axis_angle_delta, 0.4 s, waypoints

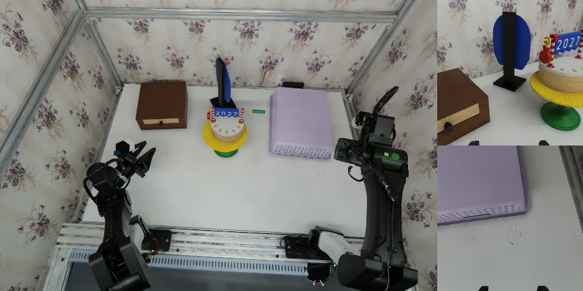R 263 -358 257, 55 -12 -83, -21 -98 0, 32. L 269 286 211, 85 -53 -2, -53 -85 1, 39. Camera -140 16 950, 50 3 -86, 5 -100 -1

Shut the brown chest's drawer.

done
